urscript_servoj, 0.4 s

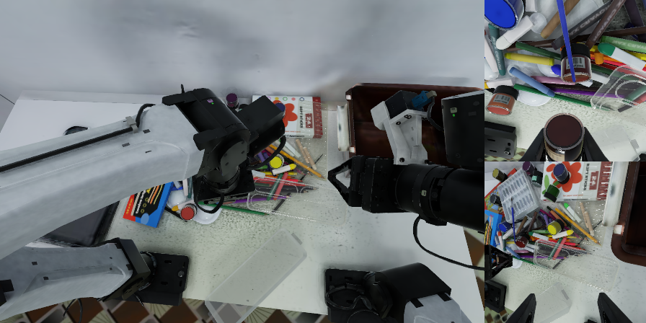R joints 17 47 51 -65 -15 17, 176 -141 196, 39 39 -84, 14 -92 -36, 61. L joints -47 87 60 -67 0 -61, 162 69 94, -5 5 -100, 25 -97 -6, 33. Camera 50 2 557, 36 8 -93, 8 -100 -5
servoj([0.2898, 0.8135, 0.8920, -1.1289, -0.2596, 0.2966]) # right
rq_move(91) # right
servoj([-0.8149, 1.5194, 1.0432, -1.1646, 0.0019, -1.0706]) # left
rq_move(167) # left

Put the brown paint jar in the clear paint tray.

servoj([0.5896, 0.6339, 0.7176, -0.8356, -0.1639, 1.0141]) # right
rq_move(93) # right
servoj([-0.6096, 1.5431, 1.2015, -1.3482, 0.5008, -1.2137]) # left
rq_move(184) # left
